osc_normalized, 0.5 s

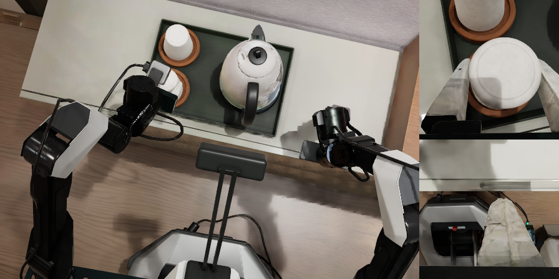R 331 -228 335, 10 0 -100, -6 -100 -1, 0. L 446 173 369, 73 -20 -65, -27 -96 0, 62. Camera 129 13 1596, 16 3 -99, 17 -99 0

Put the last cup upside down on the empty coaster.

[0.000, 0.000, 0.000, 0.000, 0.000, 0.000, 1.00, -0.006, 0.007, -0.014, 0.000, 0.000, 0.000, -0.77]
